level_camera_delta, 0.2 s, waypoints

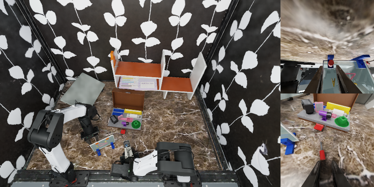R -52 861 283, -11 55 83, 98 -9 19, 28. L -264 845 312, 24 84 -48, 89 1 46, 34. Camera 882, 1 76 65, 100 -2 0

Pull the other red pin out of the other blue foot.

R491477501505501509501 L507511498499500498501
